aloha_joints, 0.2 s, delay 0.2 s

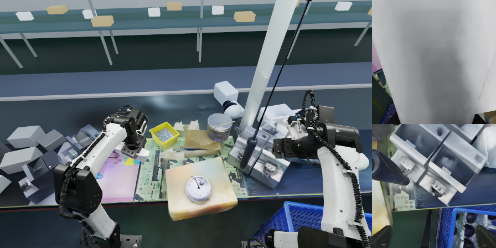R joints -12 77 98 -84 -5 -12, 273 -353 305, 46 -1 -89, 1 -100 1, 94. L joints -12 96 90 -74 -7 -81, 336 260 181, 19 9 -98, 92 -35 15, 50. Camera -129 -4 849, 70 5 -71, 5 -100 -2
[-0.209, 1.677, 1.574, -1.297, -0.119, -1.415, 0.53, -0.214, 1.342, 1.707, -1.467, -0.094, -0.204, 1.00]

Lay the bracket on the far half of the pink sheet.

[0.022, 1.966, 1.794, -1.339, -0.083, -1.866, 0.10, -0.214, 1.342, 1.707, -1.467, -0.094, -0.204, 1.00]
